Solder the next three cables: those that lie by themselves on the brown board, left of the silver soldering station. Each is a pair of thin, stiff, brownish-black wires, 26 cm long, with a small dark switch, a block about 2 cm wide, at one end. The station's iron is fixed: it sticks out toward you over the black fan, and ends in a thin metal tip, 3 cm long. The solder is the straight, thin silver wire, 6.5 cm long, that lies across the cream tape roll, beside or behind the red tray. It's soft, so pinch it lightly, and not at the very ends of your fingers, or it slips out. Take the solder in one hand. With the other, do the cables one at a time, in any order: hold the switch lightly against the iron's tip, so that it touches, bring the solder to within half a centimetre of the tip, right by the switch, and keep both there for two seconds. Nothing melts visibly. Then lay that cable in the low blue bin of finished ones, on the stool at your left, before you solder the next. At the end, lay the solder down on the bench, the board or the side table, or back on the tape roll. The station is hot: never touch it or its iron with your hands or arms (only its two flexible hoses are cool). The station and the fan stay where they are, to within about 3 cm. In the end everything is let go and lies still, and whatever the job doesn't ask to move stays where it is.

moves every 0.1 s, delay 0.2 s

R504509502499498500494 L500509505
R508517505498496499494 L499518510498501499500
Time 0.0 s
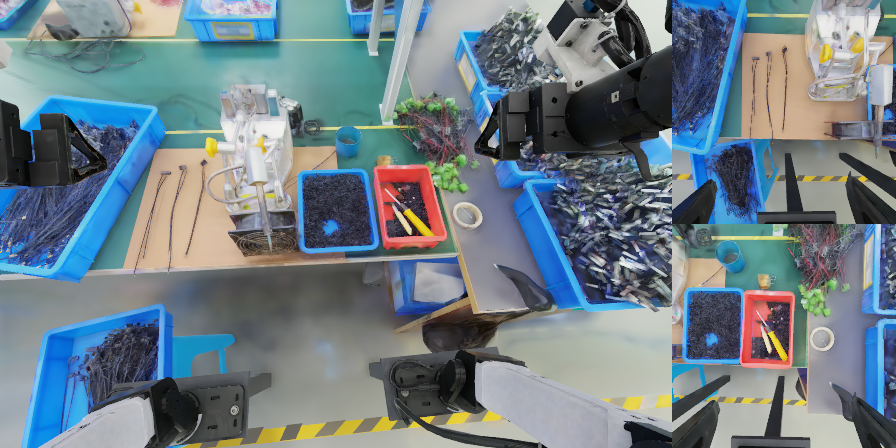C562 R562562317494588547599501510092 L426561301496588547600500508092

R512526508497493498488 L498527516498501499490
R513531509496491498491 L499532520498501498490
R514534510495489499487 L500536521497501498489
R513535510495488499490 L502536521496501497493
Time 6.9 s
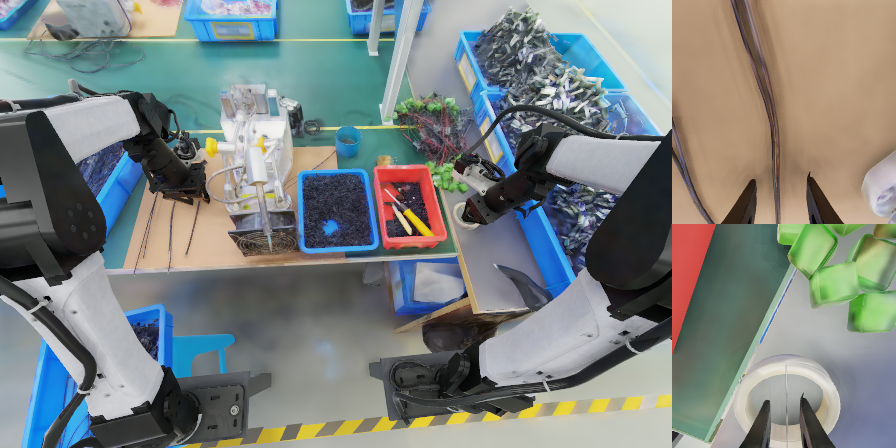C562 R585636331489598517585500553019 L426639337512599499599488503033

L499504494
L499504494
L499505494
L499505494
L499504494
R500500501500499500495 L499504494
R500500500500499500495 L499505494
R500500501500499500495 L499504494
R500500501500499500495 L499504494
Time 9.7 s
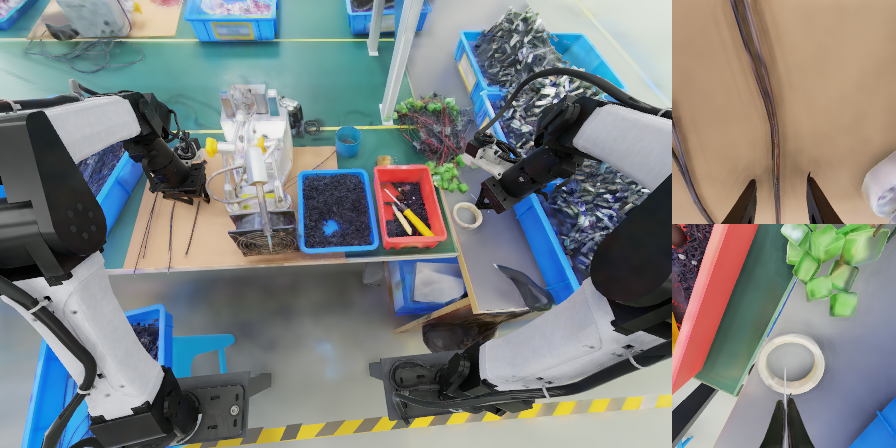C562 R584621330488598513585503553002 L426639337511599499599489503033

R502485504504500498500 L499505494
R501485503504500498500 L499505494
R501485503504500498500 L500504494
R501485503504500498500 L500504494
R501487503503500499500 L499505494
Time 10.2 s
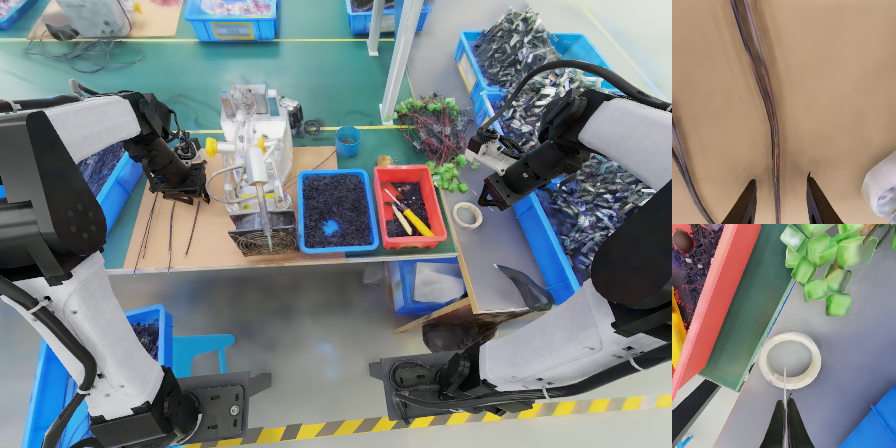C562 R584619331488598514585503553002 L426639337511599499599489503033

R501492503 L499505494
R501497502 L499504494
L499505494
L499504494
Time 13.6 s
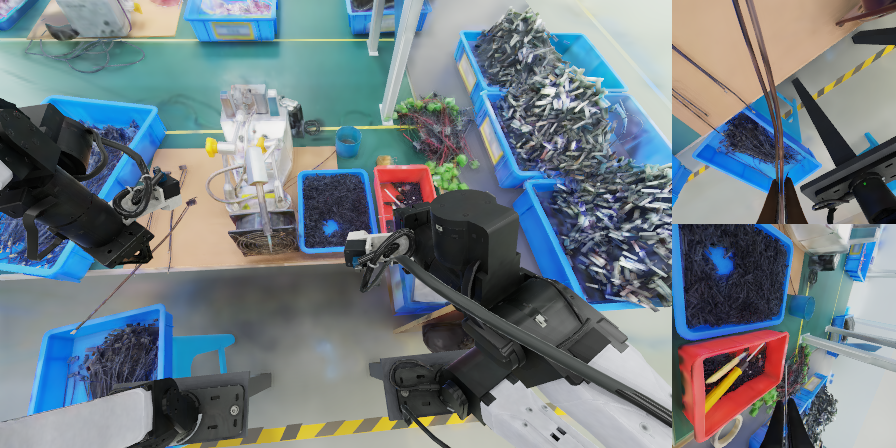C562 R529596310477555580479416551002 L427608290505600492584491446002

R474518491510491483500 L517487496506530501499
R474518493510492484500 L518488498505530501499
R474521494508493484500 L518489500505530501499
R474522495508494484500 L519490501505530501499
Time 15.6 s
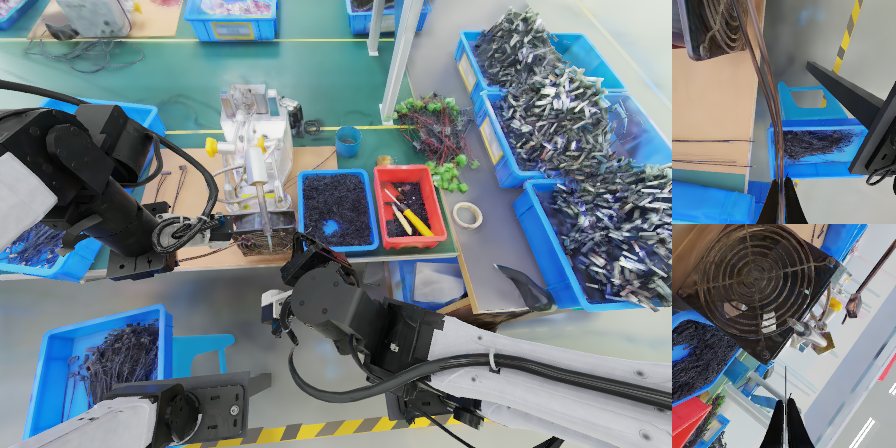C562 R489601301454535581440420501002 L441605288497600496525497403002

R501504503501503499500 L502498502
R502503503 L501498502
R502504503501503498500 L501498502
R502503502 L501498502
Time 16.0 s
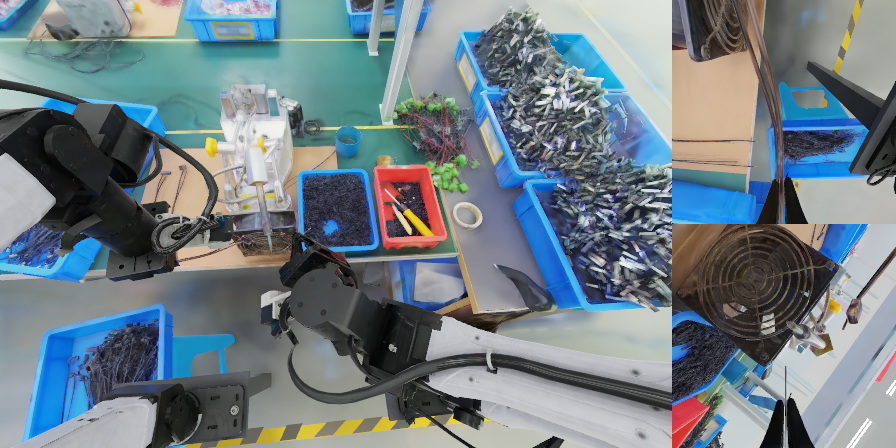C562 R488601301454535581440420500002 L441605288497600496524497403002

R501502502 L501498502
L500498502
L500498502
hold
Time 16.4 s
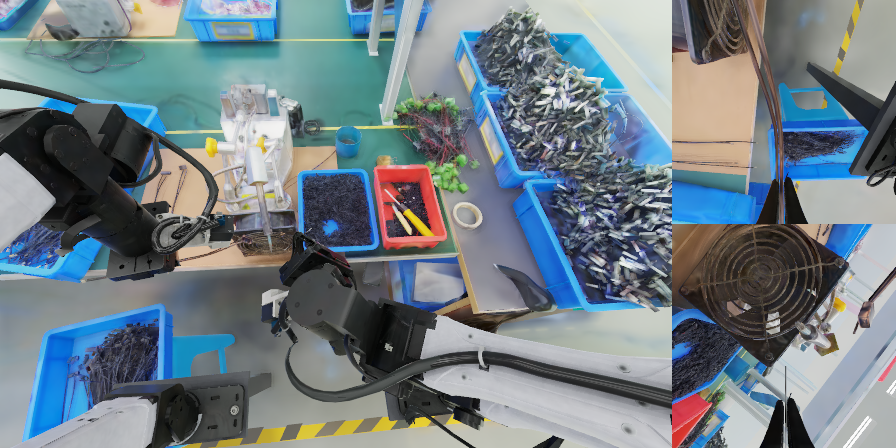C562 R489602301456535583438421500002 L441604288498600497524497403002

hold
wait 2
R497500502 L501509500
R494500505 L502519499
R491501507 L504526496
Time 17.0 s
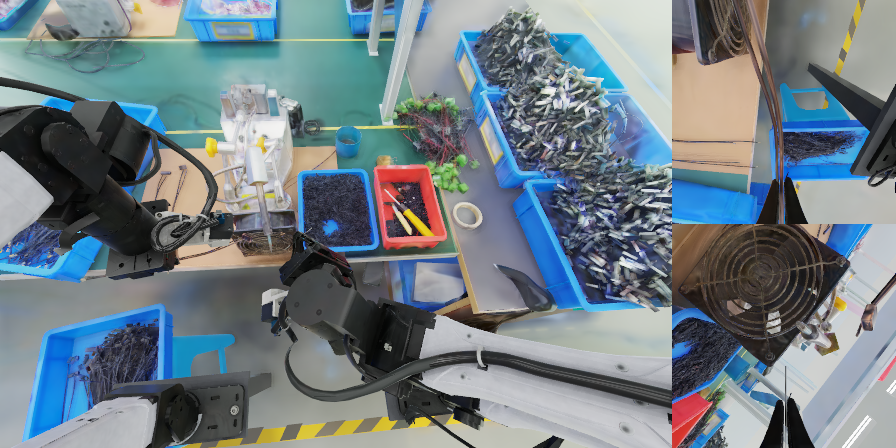C562 R489602301456535583438421500002 L441604289498600498524498403002

R491502507 L505529490495500500499
R493503505 L504524491496499500499
R494503504 L504519492496498500499
R494503504 L505516492496498500499
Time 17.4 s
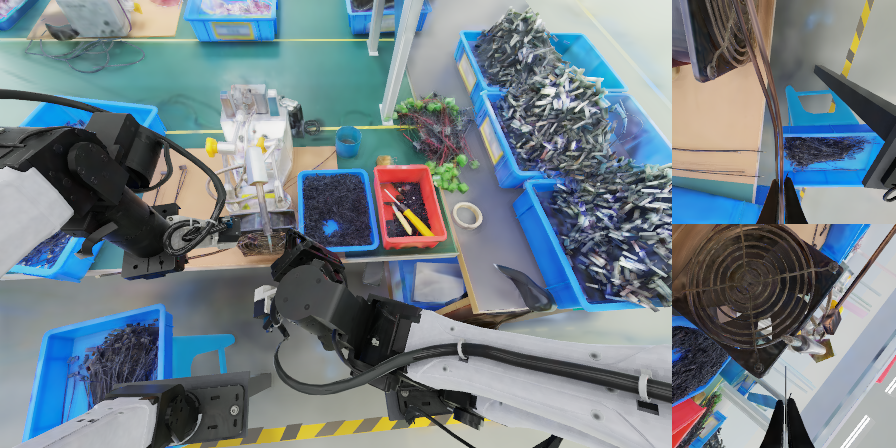C562 R486602303456534583439421500002 L442609290498600501522501403002

R494503504 L505512493496497500499
R495503503 L505510493495497500499
R497503502 L505509493495497500499
R498502501 L505508494495497500499
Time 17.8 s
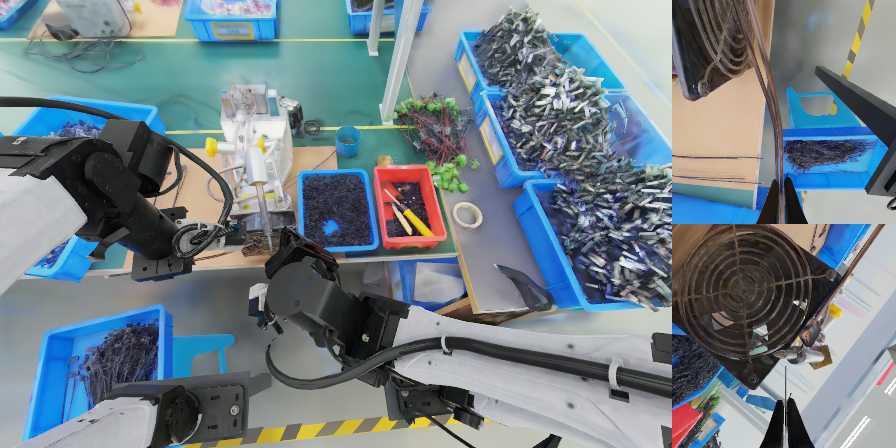C562 R483603304456534583438421500002 L444611291498600502521502402002

R499502501 L505508494495497500499
L505507495495497500499
L505507496496497500499
L505506497496497500499
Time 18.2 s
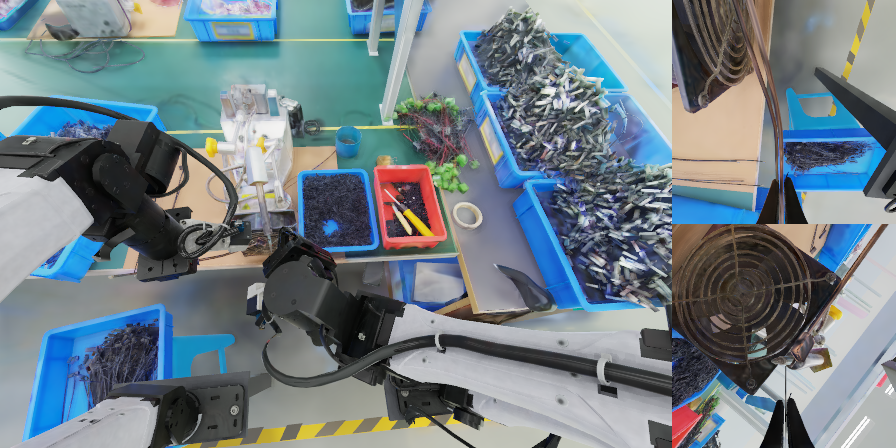C562 R483603304456534583438421500002 L446611291498600501521502402002

L503506497496497500499
L503505497496497500499
L503505497496498500499
L503505498497498500499
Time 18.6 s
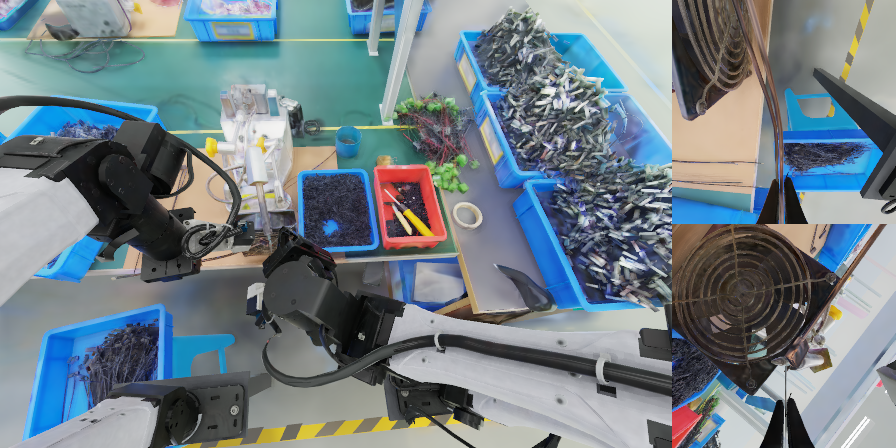C562 R483603304456534583438421500002 L447611290498600501522501402002

L502506498497498500499
L502506498497498500499
L502506498497498500499
L502506498497498500499
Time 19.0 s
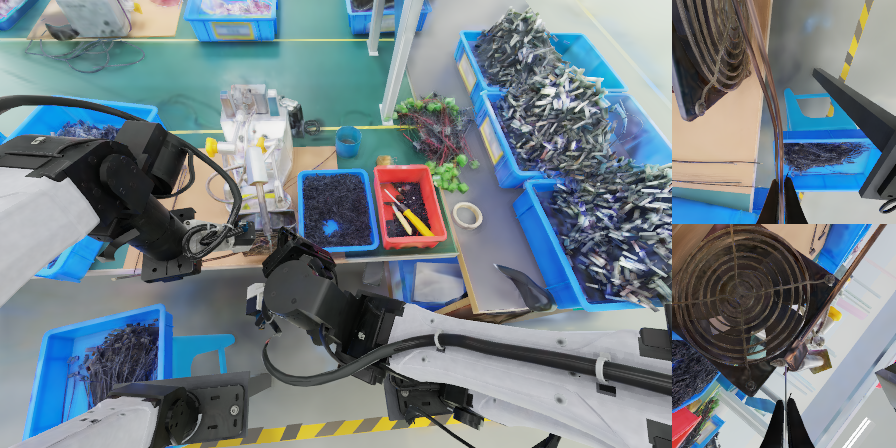C562 R482603304455535582438421500002 L447611290498600500522501403002

L502505498497498500499
L501504498
L501503498
L500502499
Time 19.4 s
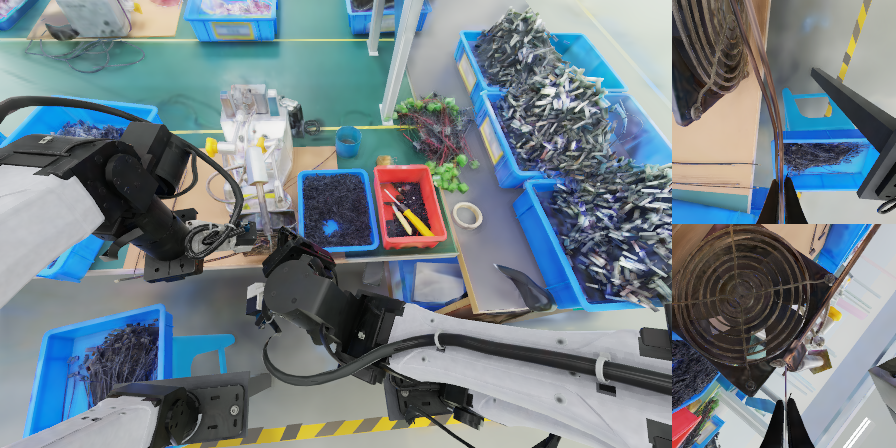C562 R482603304455535582438421500002 L447612290498600499523499403002

hold
hold
hold
hold
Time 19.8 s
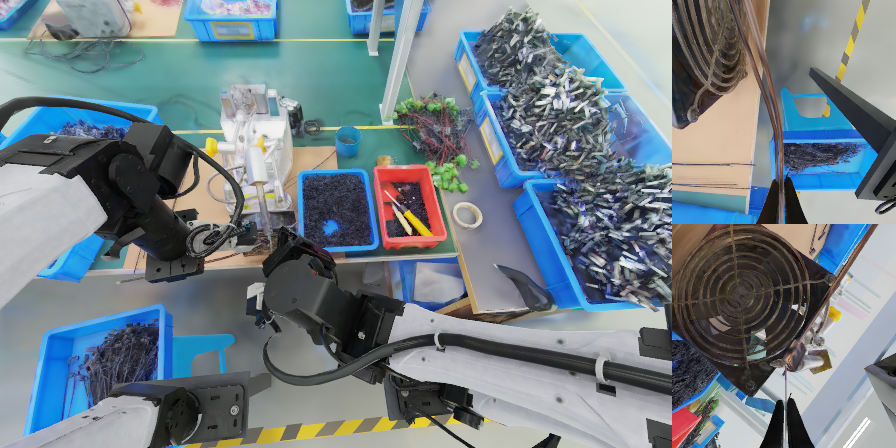C562 R482603304455535582438421500002 L447612290498600498524499403002

hold
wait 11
R507499496 L490500496
R514498493 L480499493
R519497490 L469498489500499500499
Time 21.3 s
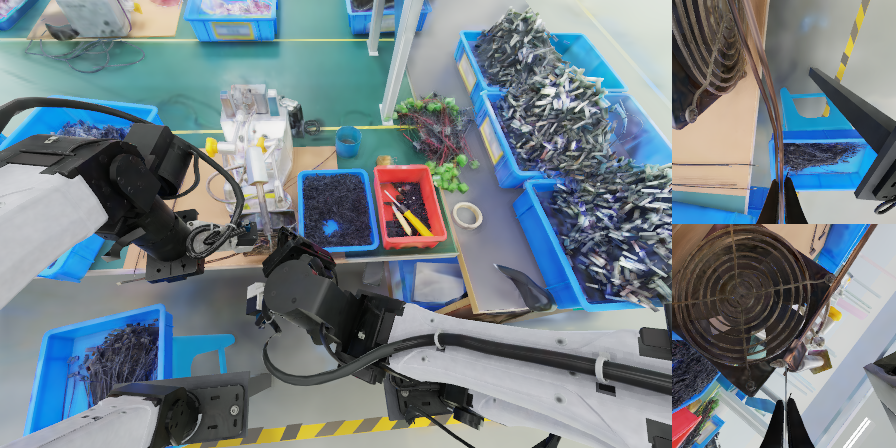C562 R482603304455535582438421500002 L447612290498600498524498403002

R521496489 L462495486502498501499
R514496492 L460496482502495502499
R508498494 L461498479502494502499
R505500496 L461500477502492502499
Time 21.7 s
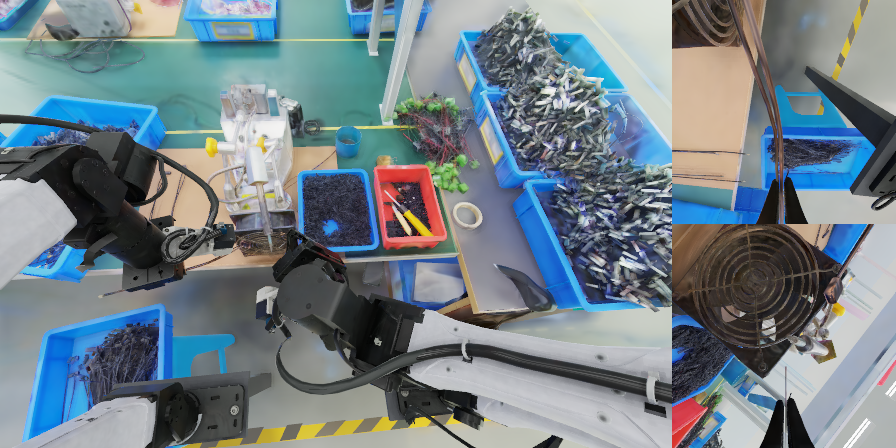C562 R486603302456536582438422500002 L440614287500600496531496405002

R506501496 L461501476501491502499
R506501496 L462501476501491502499
R505501496 L462502477501491502499
R504500498 L462502478502491503499
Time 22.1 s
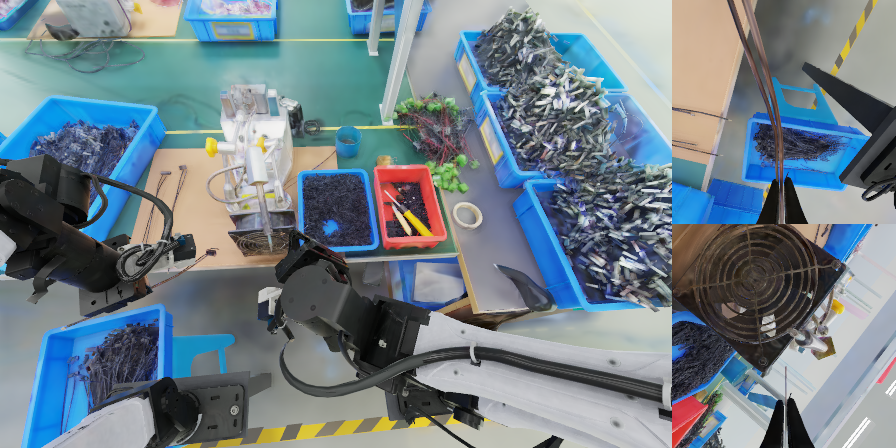C562 R488602302456535582438422500002 L426615278502600496547495412002

R502500498 L462502478502490503499
L463502476501490503499
L463502476500490503499
L463503476500491502499
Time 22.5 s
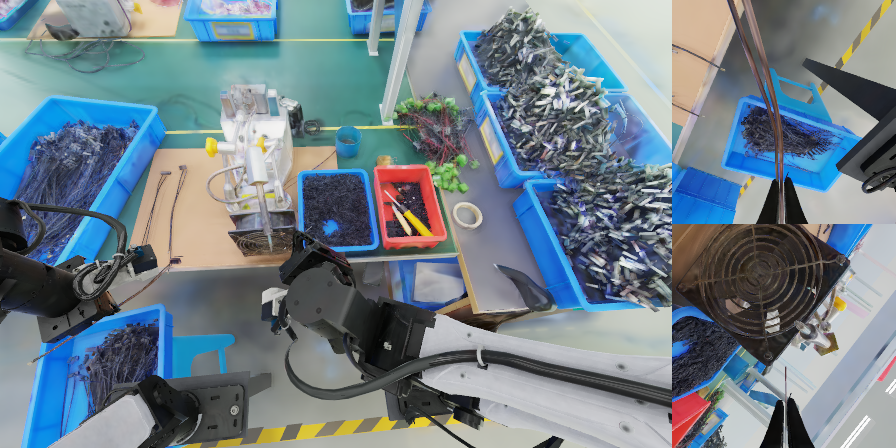C562 R489602302456535583438422500002 L414617271502600497562496421002

L463505475499490502499
L462505475499490502499
L462505476499490502499
L461506476499490502499
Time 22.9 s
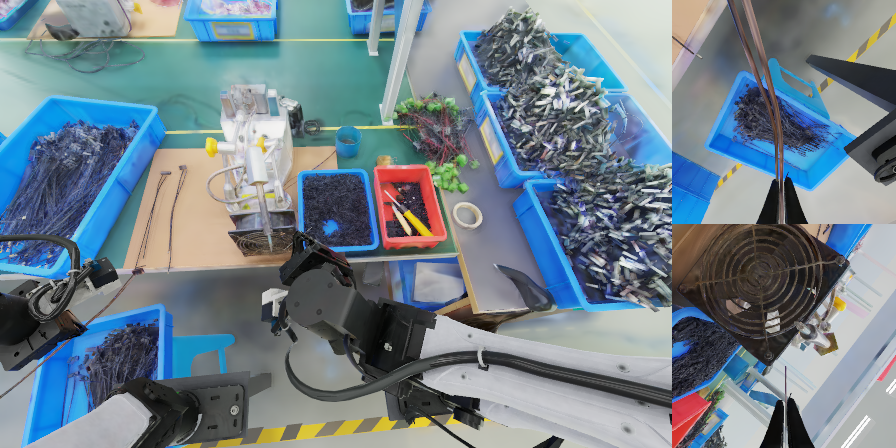C562 R489602301456535583438421500002 L402620263502600498575497433002

L459506478499489503499
L458507478500489504499
L460508478500488504499
L462511477499488503499
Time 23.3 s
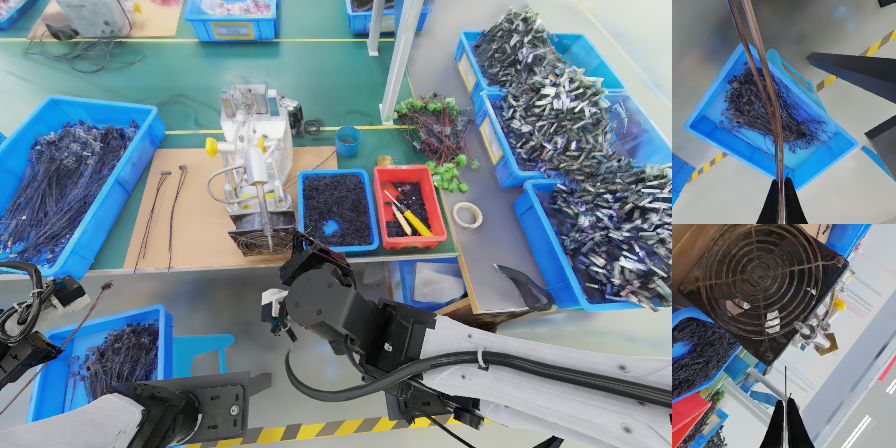C562 R489602301456535583438421500002 L392625255504600498585495447002

L462513477499488503499
L464516477499488503499
L466518477499487503499
L468521478499487503499
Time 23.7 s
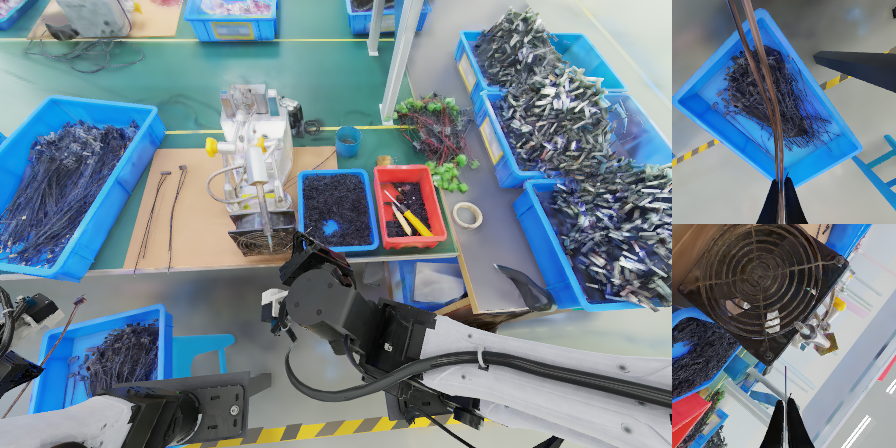C562 R489602301456535583438421500002 L382632247505600499592495461002

L469523478499486503499
L472525479498486502499
L474526479498486502499
L476528479498486502499
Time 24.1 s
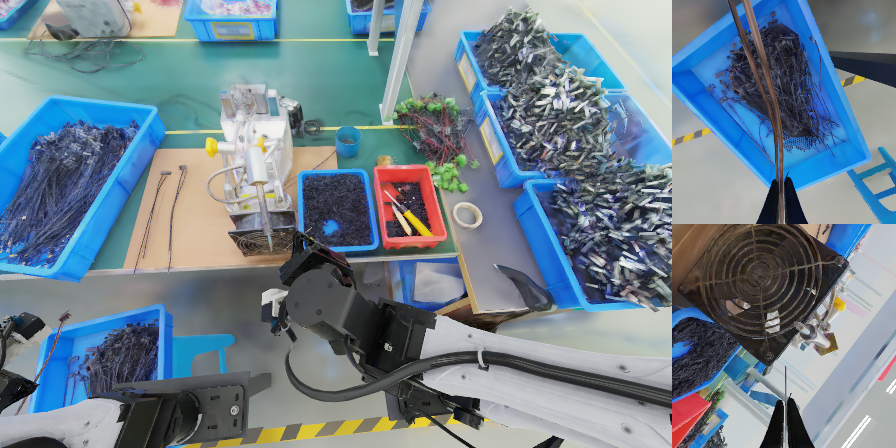C562 R489602301456535583438421500002 L374643241504600499597496475002

L478529479498486502499
L479530480498487502499
L480531480498487502499
L480532480498487502499
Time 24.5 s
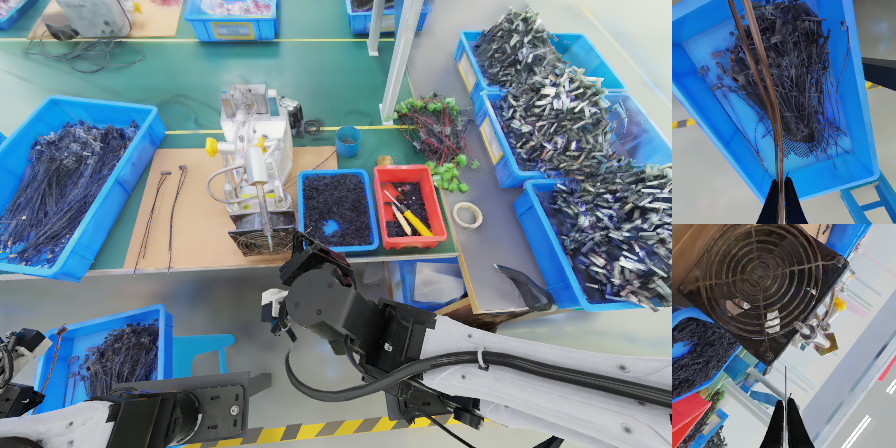C562 R489602301456535583438421500002 L370655236504600500599496489002

L480533479498487502499
L480533479498487502499
L481533479498487502499
L481534480498488501499
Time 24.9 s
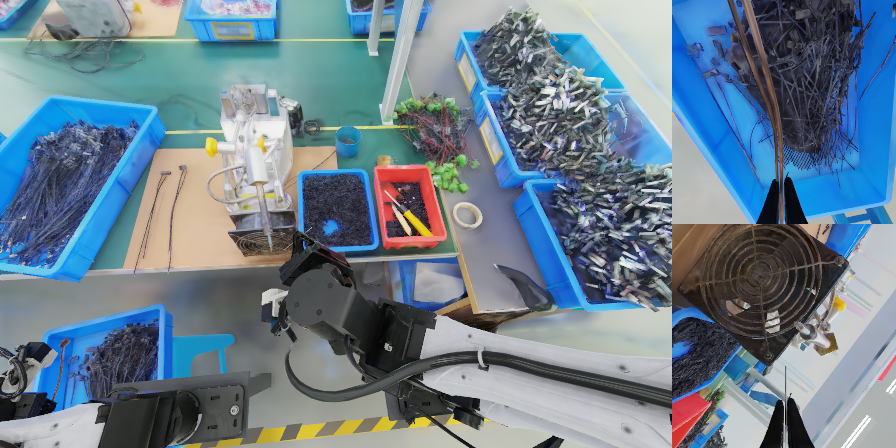C562 R489602301456535583438421500002 L366668231504600500600496502002

L482534480498489501499
L481535480498491502499
L482535480498492502499
L483535481498494501499
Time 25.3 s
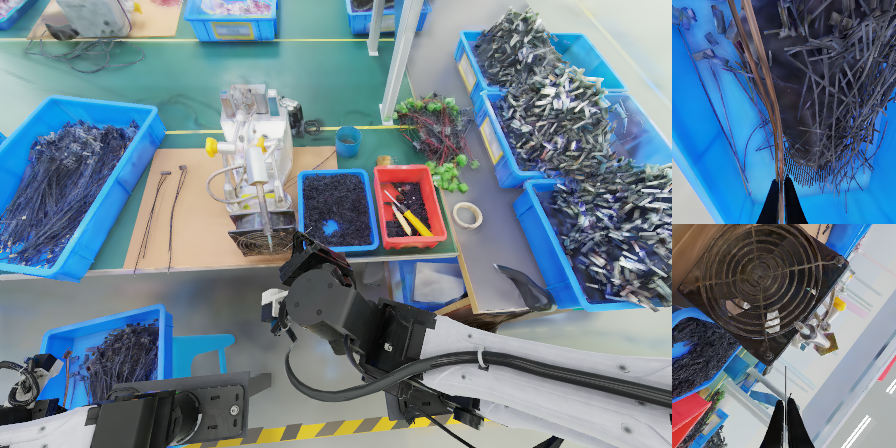C562 R489602301456535583438421500002 L363681226504600500599496513002

L485532483498496501499
L486522486498498502499
L487518487498499502499
L486516487498499502499
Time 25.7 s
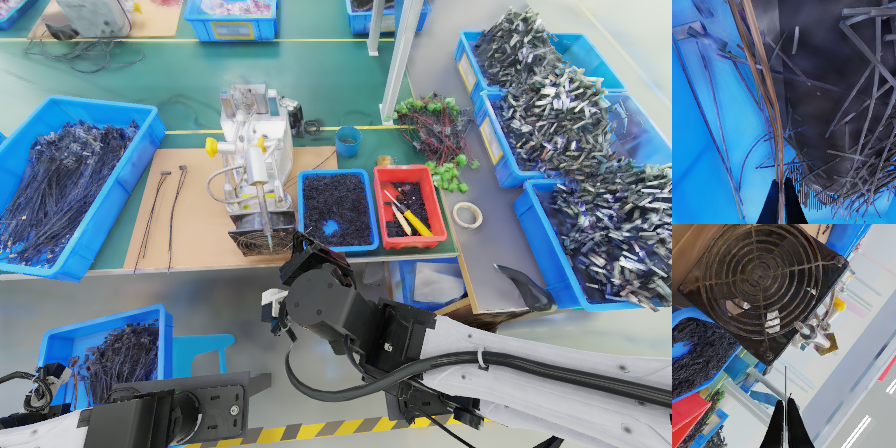C562 R489602301456535583438421500002 L360693222505600500598495519002

L487515487
L490513488
L490508490
L489507490
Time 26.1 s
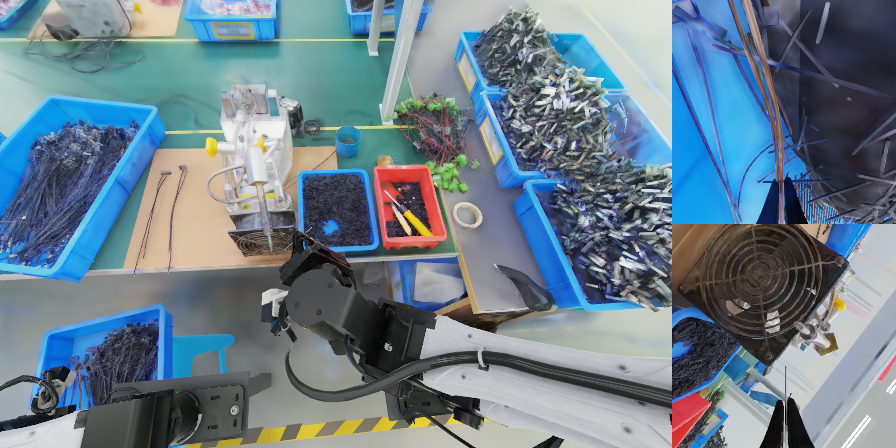C562 R489602301456535583438421500002 L359698221504600500598496520002

L489507490498501502499
L490508490
L491508490
L491508490
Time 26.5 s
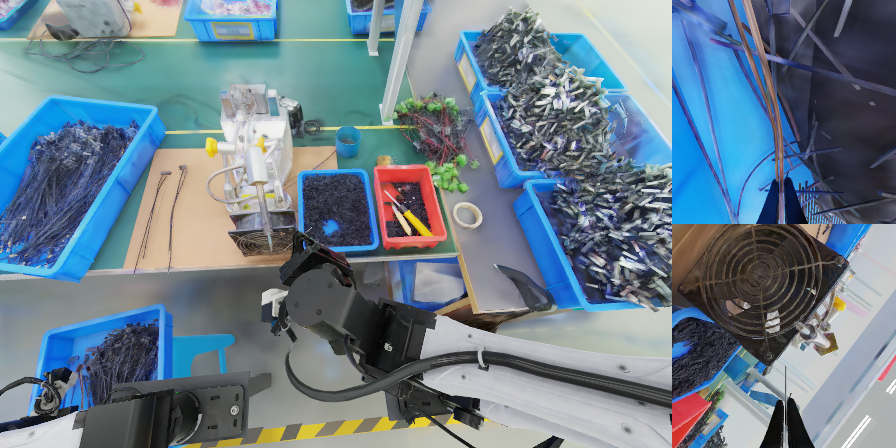C562 R489602301456535583438421500002 L358702220504600500598496521002

L490506490498502502499
L491503491498502502499
L491502491498502502499
L491501492498502502529
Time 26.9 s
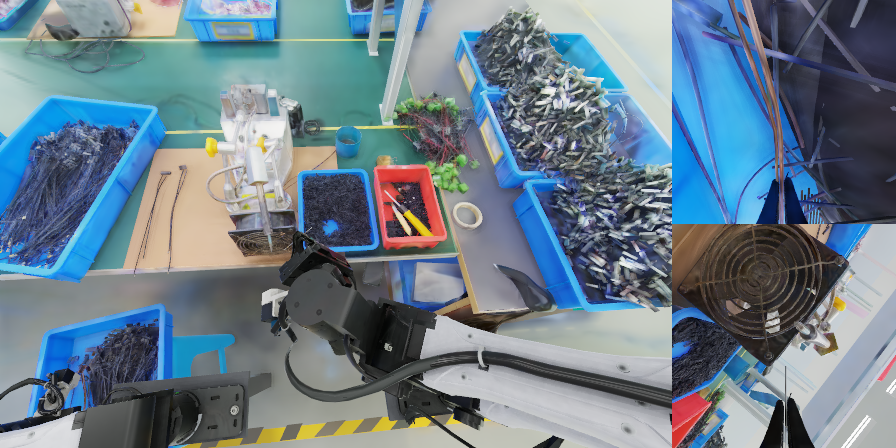C562 R489602301456535583438421500002 L358704219505600500598495522002

L491501492498502502529
L491501492498502502517
L494500493
L497500495
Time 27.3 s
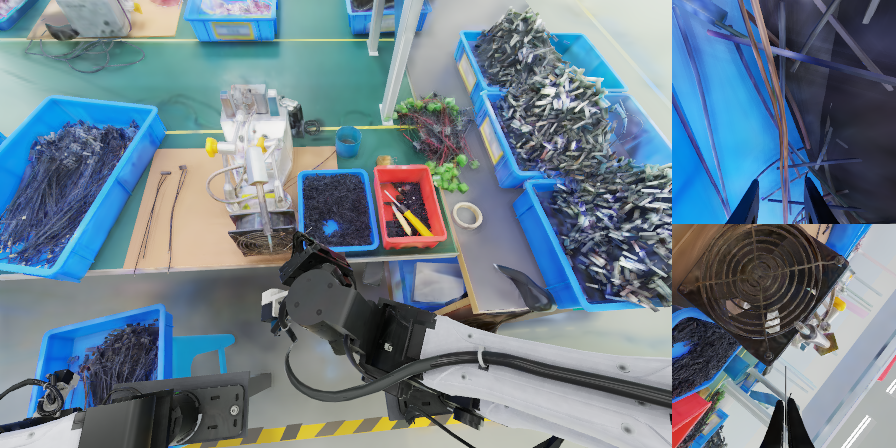C562 R489602301456535583438421500002 L357704219503600500598497521030

L499500497
L500500497
L500500498
hold
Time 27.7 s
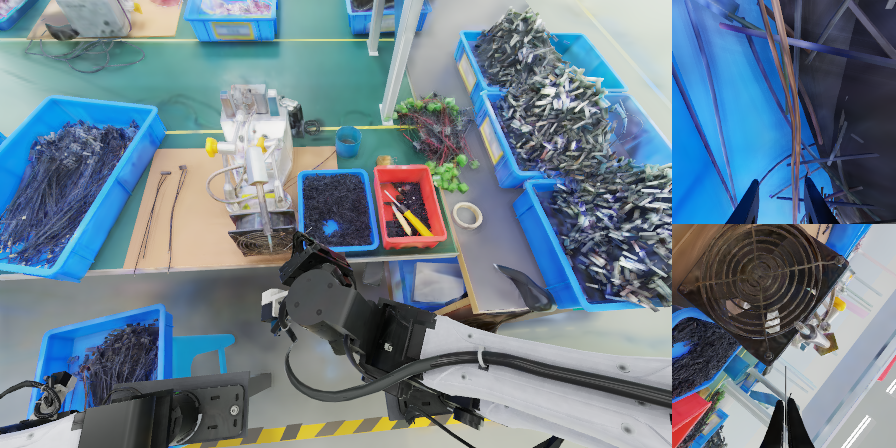C562 R489602301456535583438421500002 L356704218502600500598498520030

hold
hold
hold
hold
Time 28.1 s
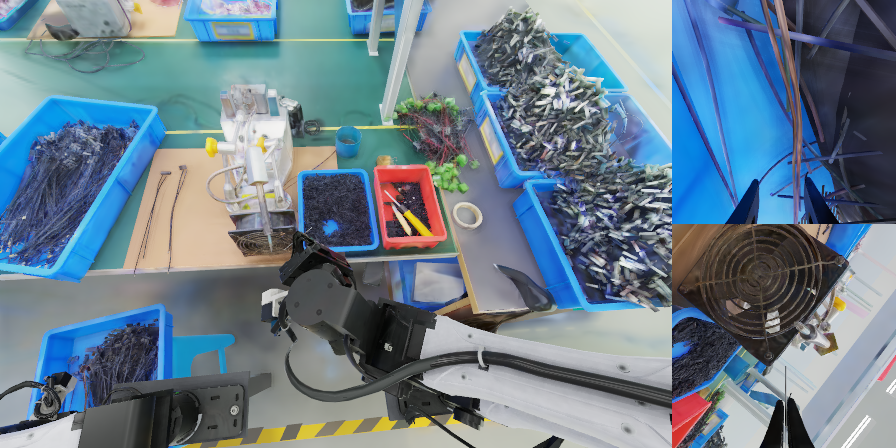C562 R489602301456535583438421500002 L356704217502600499598498520030

L500490500
L500479500
L500461501
L498442501
L495427505501500504500
L498422509501500505500
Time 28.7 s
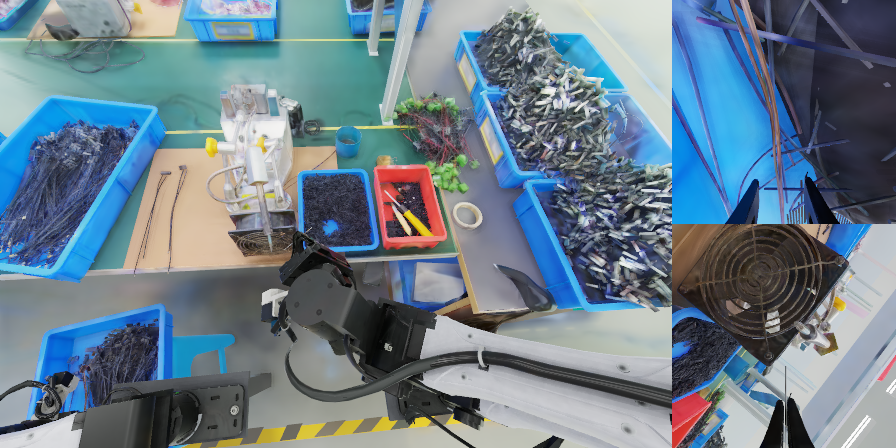C562 R489602301456535583438421500002 L359702218506600499598494520030

L511426519503501504500
L521432526505501504500
L527436534506501503500
L528438538507501503500
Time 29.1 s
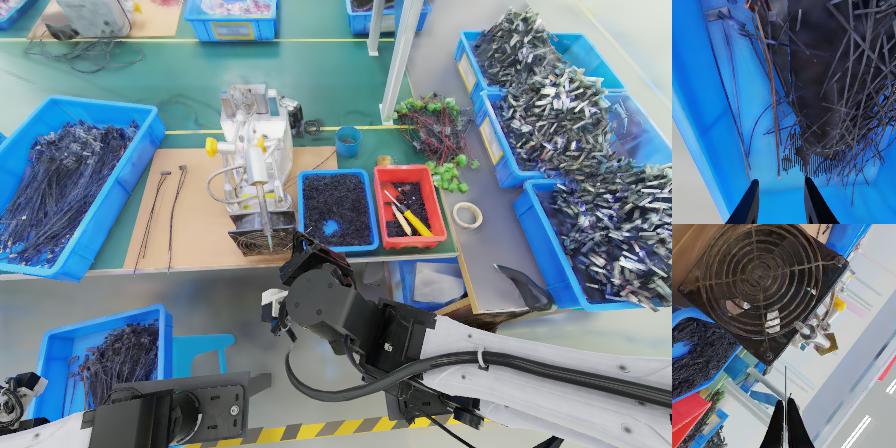C562 R489602301456535583438421500002 L361678219504600499598496519030

L528439538508501504500
L528439537508500504500
L530440538509500504500
L530442539509499504500
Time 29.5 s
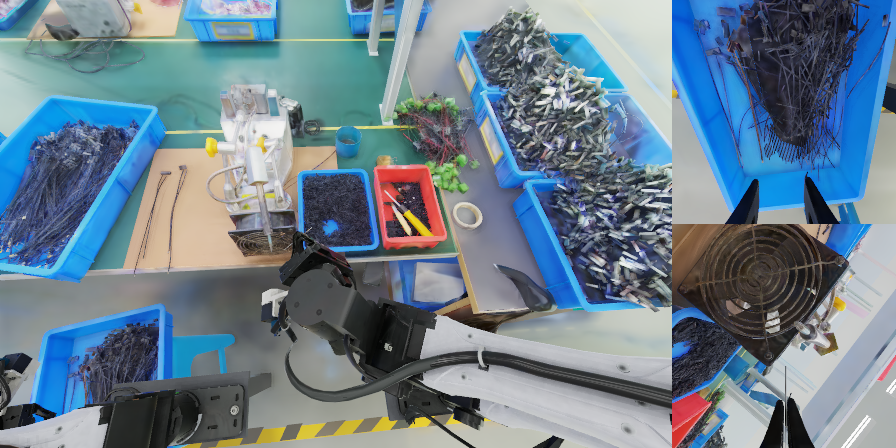C562 R489602301456535583438421500002 L369660227504600503599496516030

L532447541509499503500
L533451543509499502500
L531460541508499502500
L528468539508498502500
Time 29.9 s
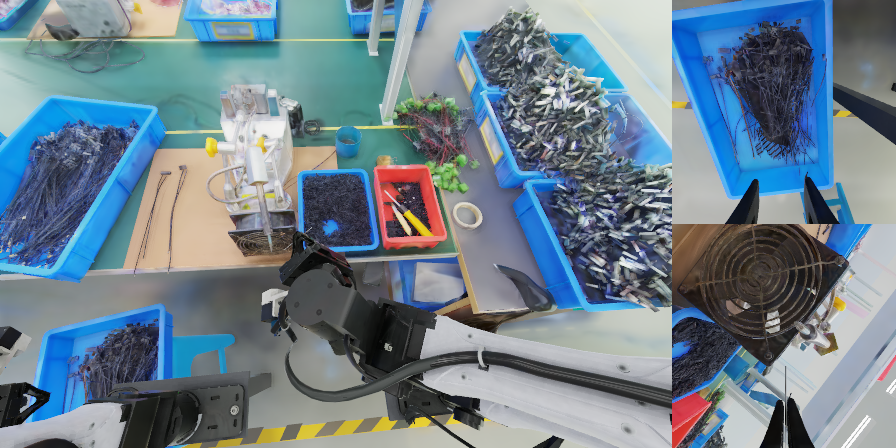C562 R489602301456535583438421500002 L380639239501600509599498513030

L528475537507497500500
L529479536507497499500
L529482537507497499500
L529484538507497499500
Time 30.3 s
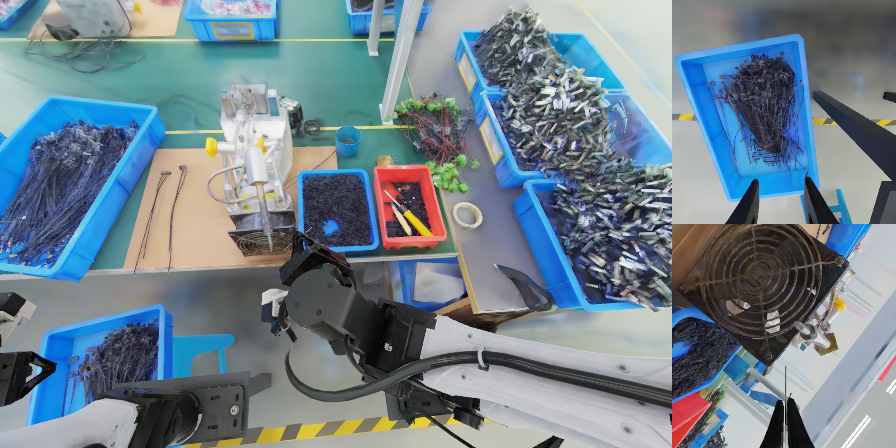C562 R489602301456535583438421500002 L387628251499599513600500510030

L530488539507496499500
L530490538507496498500
L530493537506496497500
L529495538506495497500
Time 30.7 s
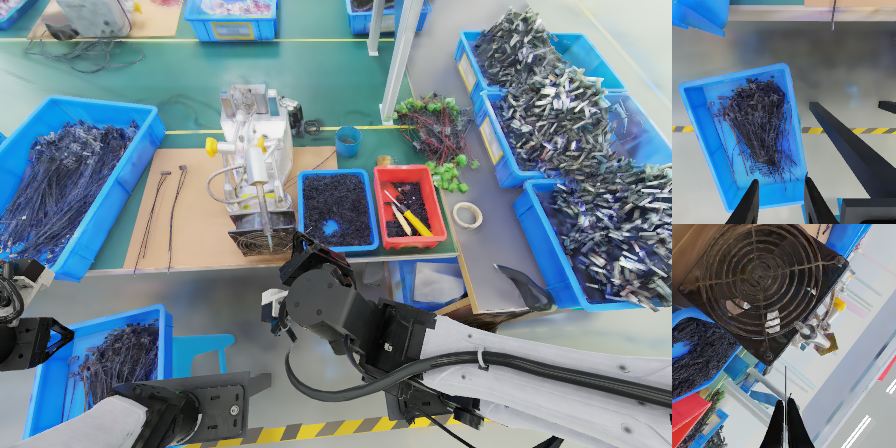C562 R489602301456535583438421500002 L394623263497598517600501507030

L528496538506495497500
L526496538506495498500
L525496538505495498500
L523497538505495498500
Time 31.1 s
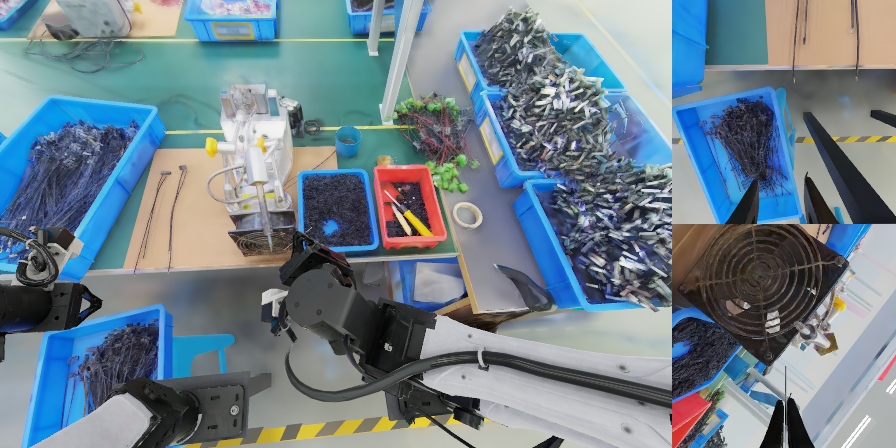C562 R489602301456535583438421500002 L401622276498598521600501506030

L519498539504495499500
L515497540503495499500
L510496542503495500500
L507495543504494500500
